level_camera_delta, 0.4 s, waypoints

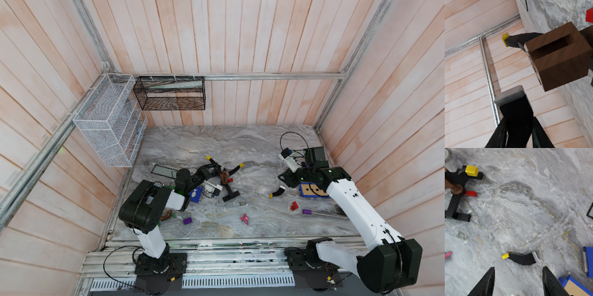R 266 702 420, -36 79 50, 81 0 58, 50. L -39 742 490, 72 7 69, -32 92 24, 26. Camera 880, 0 78 63, 100 0 0

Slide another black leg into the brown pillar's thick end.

R500500500500500500501 L500516497496500502485
